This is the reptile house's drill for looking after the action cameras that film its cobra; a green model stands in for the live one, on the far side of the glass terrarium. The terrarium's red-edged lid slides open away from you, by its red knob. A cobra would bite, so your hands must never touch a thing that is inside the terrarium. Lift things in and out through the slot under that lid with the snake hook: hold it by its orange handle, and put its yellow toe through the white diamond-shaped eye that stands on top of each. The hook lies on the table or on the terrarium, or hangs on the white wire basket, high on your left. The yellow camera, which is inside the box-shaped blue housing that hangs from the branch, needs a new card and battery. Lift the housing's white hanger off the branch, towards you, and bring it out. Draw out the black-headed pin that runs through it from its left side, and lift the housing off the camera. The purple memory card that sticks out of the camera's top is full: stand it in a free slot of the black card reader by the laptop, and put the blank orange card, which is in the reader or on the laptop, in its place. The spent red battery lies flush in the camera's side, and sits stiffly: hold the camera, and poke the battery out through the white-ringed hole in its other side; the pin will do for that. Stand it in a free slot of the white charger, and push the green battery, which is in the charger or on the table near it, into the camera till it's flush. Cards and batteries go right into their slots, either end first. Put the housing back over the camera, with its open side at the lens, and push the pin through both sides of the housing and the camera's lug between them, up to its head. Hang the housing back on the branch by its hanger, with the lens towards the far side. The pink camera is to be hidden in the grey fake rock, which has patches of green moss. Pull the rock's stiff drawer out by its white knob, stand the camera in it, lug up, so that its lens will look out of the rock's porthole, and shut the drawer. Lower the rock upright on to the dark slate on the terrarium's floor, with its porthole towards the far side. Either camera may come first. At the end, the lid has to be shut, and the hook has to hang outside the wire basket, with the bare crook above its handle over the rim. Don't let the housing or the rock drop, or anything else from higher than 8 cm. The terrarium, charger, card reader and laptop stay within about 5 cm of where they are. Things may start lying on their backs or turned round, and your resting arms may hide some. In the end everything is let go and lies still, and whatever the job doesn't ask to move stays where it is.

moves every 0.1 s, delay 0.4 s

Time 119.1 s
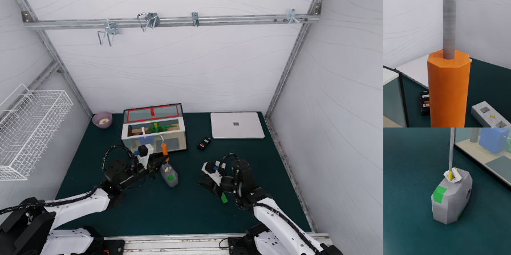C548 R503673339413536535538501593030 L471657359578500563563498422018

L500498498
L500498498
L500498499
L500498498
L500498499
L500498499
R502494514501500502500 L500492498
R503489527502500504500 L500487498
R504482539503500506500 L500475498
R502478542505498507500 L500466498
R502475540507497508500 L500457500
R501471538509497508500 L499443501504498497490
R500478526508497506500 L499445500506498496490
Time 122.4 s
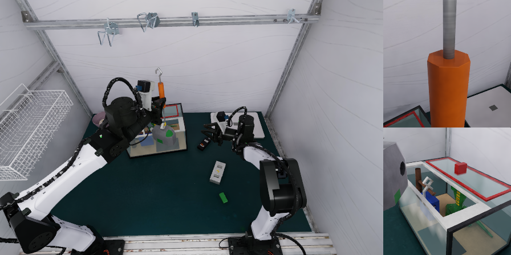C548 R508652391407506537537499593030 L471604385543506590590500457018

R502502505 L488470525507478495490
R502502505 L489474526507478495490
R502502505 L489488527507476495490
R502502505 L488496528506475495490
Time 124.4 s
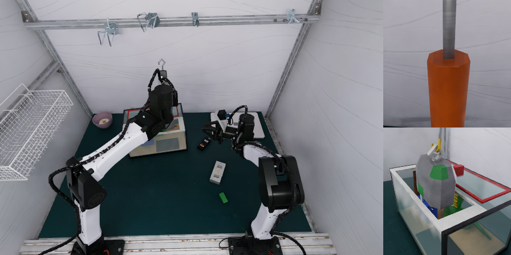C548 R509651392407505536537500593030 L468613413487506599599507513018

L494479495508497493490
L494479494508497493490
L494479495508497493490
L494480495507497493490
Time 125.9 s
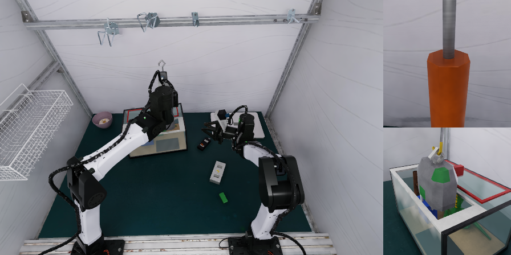C548 R509651392407505537537500593030 L468613413486505599599506513018

L499490498504499497490
L496480496508498493490
L495475495509498492490
L494475495509498492490
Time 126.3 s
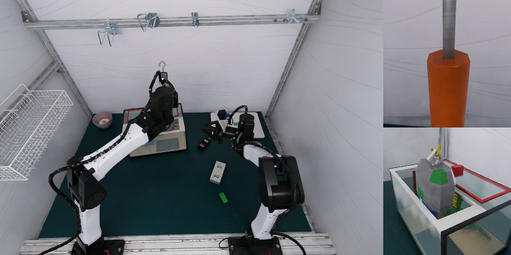C548 R509651393407505537537500593030 L468614413486506599599507513018

L494477495508498493490
L494479495507498494490
L494480495507498494490
L494481495507498494490
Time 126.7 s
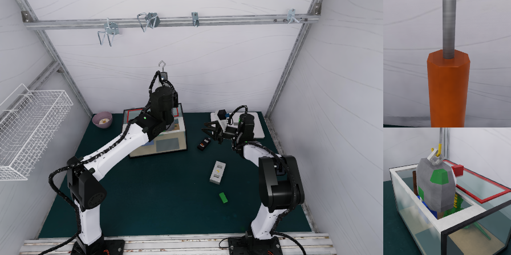C548 R509651393407505537537500593030 L468614413486505599599506513018

L494481494507498494490
L494481494506498494490
L494480494506498494490
L494479494506498494490
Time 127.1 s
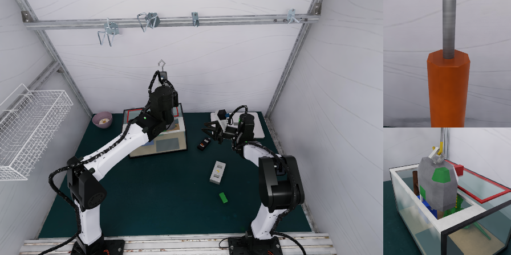C548 R509651393407505537537500593030 L468613413486504599599505513018

L494479494506498495490
L494479494506498495490
L494479494506498494490
L494479494506498494490
L494479494506498494490
L500500500500500500490
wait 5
L500500500
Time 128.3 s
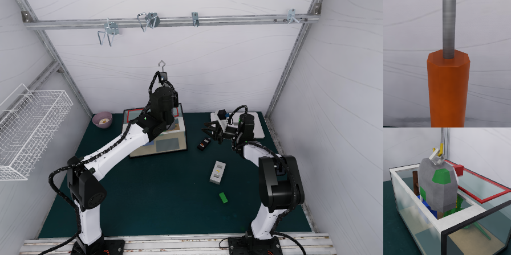C548 R509651393407505537537500593030 L468614413486504599599505514018

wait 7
L500498500
L500497500
L500497500
L500498500
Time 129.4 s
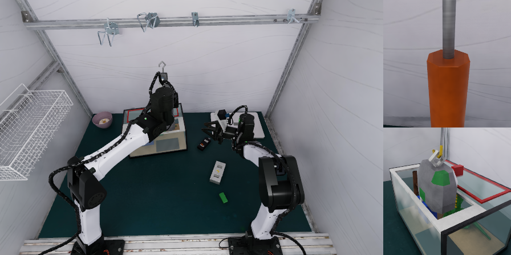C548 R509651393407505537537500593030 L468614413486505599599506513018

L500498500
L500498500
L500498500
L500498500
L499495499
L498493498502499499490
L497490497503499498490
R499500500 L497487497503499497490
L496489497503499497490
L496490497502499498490
L496490496502499498490
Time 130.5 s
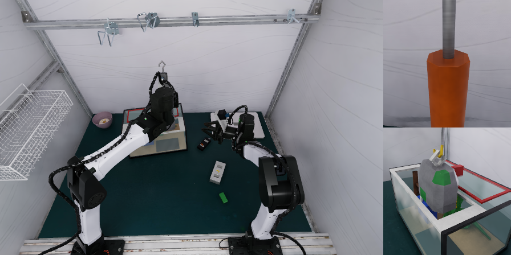C548 R509651393407505537537500593030 L468614413486504599599505514018

L496491497
L496491496
L496491497
L496491497
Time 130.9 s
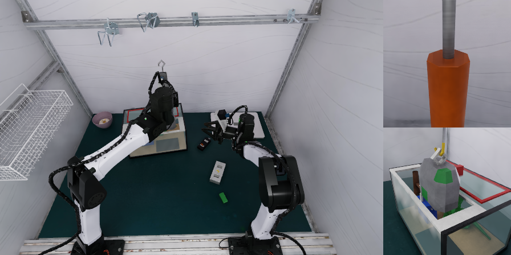C548 R509651393407505537537500593030 L468613414486503599599504514018

L496491497
L496491497
L496491497
L496492497
L497492497
L497492497
L497492497
L498492497
L498492497
L498492497
L498492497
L498492497
L498493497
L499494498
L499495498
L499495498
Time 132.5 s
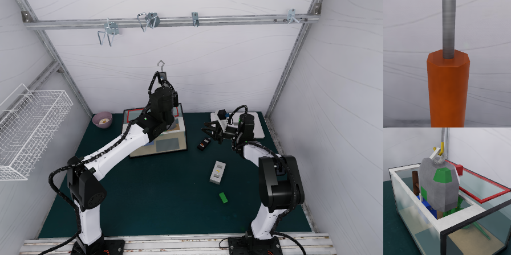C548 R509651393407505537537500593030 L468613413485503599599503514018

L499496498
L499496498
L499496498
L499496498
L499496499
L500497499
L500498499
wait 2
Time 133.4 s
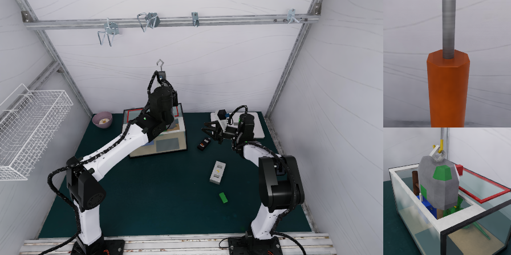C548 R509651393407505537537500593030 L467612413485502599599503515018

L500496499501500499490
L499493498502499499490
L498490497503499498490
L498488497503499498490
L499490497503500498490
L500492498
L501495499
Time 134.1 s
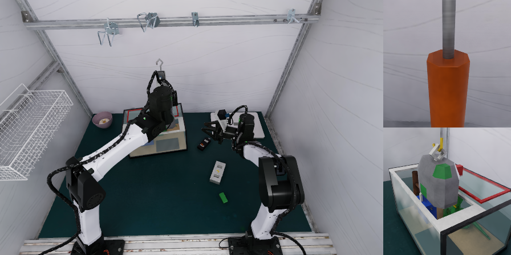C548 R509651393407505537537500593030 L467611413485502599599502515018

L501498499
L502499500
hold
hold
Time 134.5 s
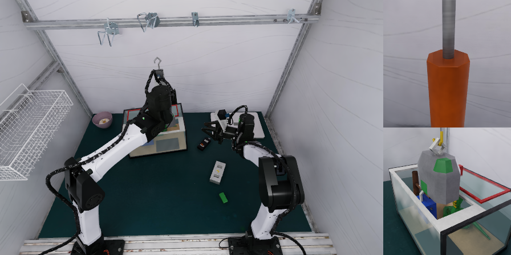C548 R509651393407505537537500593030 L466609412484500599599500516018

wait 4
L500506499
L499513499
L499520499
L499525500
L500533501
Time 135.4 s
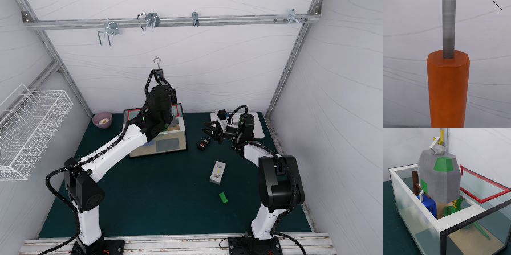C548 R509651393407505537537500593030 L466608412484499599599499516018

L500539501
L500544501
L500545501
L500529501
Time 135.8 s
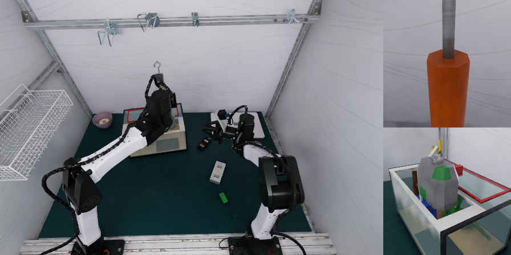C548 R509651393407505537537500593030 L466613411484499599599499516018

L500528501
L501531501
L501530501
L502539502
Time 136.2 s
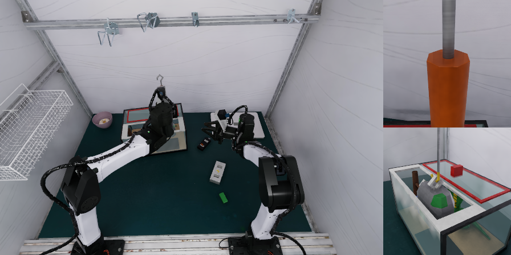C548 R509651393407505537537500593030 L466628411484501599599501516018

L503541503
L503542504
L504546505497500502490
L505546506497500503490
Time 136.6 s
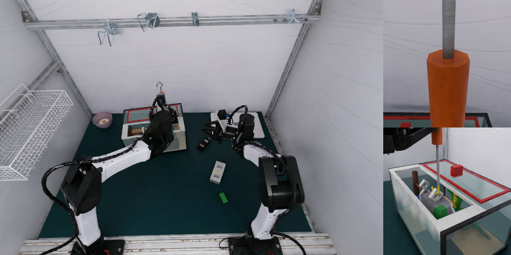C548 R509651393407505537537500593030 L465633411484499599599499516018

L504543506496500503490
L504542505496500503490
L503539504496500503490
L503538504496500503490
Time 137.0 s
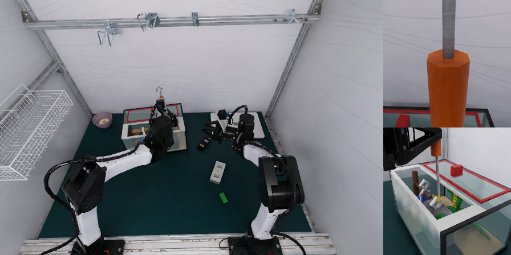C548 R509651393407505537537500593030 L465638410484497599599496516018

L503535504496500503490
L503536504496500503490
L503537504496500503490
L503539504495500504490
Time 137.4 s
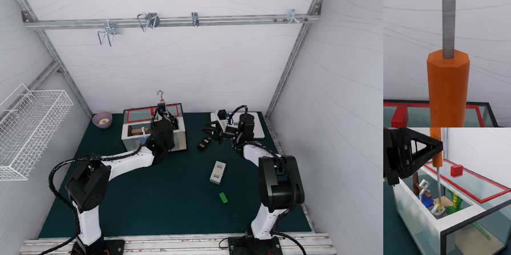C548 R509651393407505537537500593030 L465643410484496599599496516018

L503540504495500504490
L503537504495500504490
L503533503495500504490
L502531503495500504490
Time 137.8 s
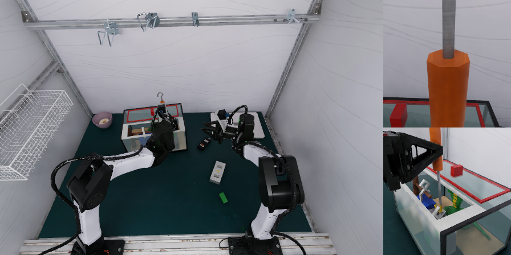C548 R509651393407505537537500593030 L465645410484496599599495516018

L502530503495500504490
L502530503495500504490
L502530503495500504490
L502530503495500504490
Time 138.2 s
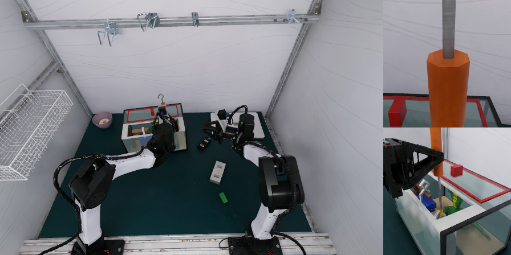C548 R509651393407505537537500593030 L465647411484496599599496516018

L502530503495500504490
L502528503495500504490
L501520502496500503490
L500513501497500503490
L500515501496500503490
L500515501496500503490
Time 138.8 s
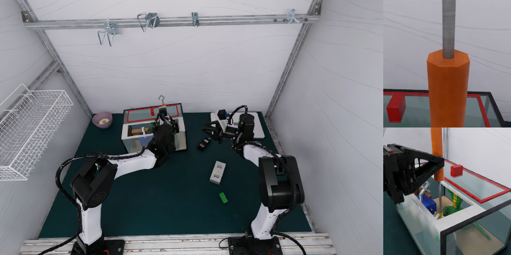C548 R509651393407505537537500593030 L465650411484497599599496516018

L500515501496500503490
L500515501496500503490
L500515501496500503490
L500515501496500504490
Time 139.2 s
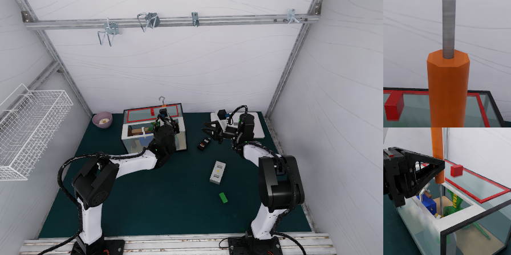C548 R509651393407505537537500593030 L466651411484496599599496516018

L500515501496500504490
L500515501496500504490
L500514501496500504490
L500514501496500504490
L500514501496500504490
L500514501496500504490
L502512503496500504490
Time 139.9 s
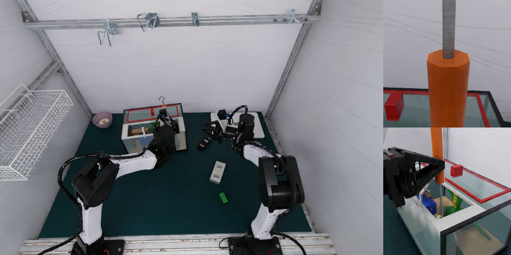C548 R509651393407505537537500593030 L466651411484496599599495516018

L505510505496500504490
L504510505495500504490
L504508505496500504490
L503508503496500504490
L503508503496500504490
L503509503496500504490
L503509503496500504490
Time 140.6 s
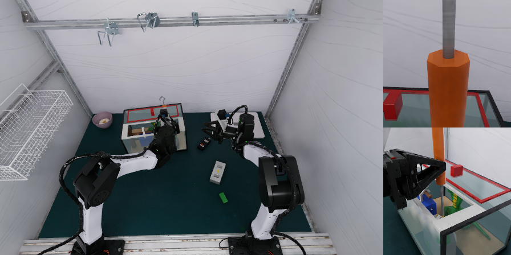C548 R509651393407505537537500593030 L466651412484496599599495516018

L503508503496500504490
L503508503496500504490
L503508503496500504490
L503508503496500504490
L502508503496500504490
L502508502496500503490
L501507501496500503490
L501506501497500503490
L501505501497500502490
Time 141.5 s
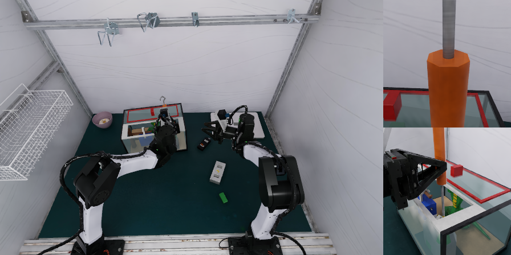C548 R509651393407505537537500593030 L466651412484496599599496516018

L501505501
L501505501
L500505500
L500505500
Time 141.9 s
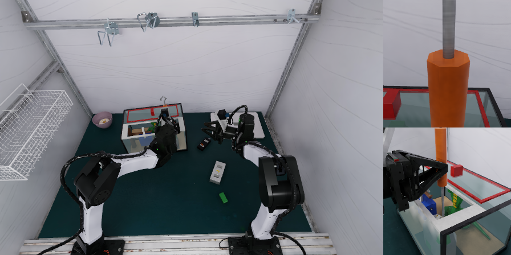C548 R509651393407505537537500593030 L467652412484497599599497516018

L500505500
L500505500
L500505500
L500504500
L500503500
hold
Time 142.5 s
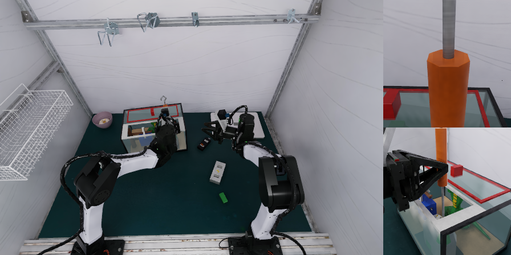C548 R509651393407505537537500593030 L467652412484498599599498516018

hold
hold
hold
hold
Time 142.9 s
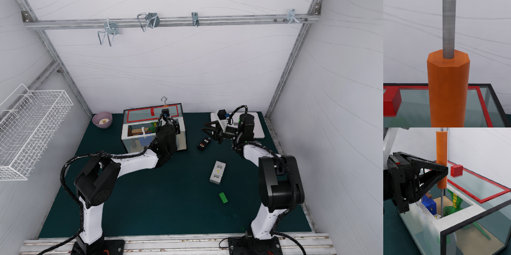C548 R509651393407505537537500593030 L467653412484499599599499516018

L504499501
L508500502
L511501502
L512504502
L512505502
L511504502
L510502502
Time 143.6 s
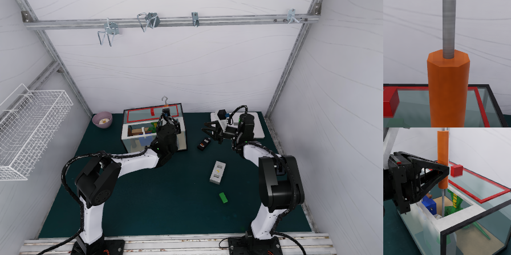C548 R509651393407505537537500593030 L468653413484499599599499516018

L509502501
L508501502
L508502502
L508503502
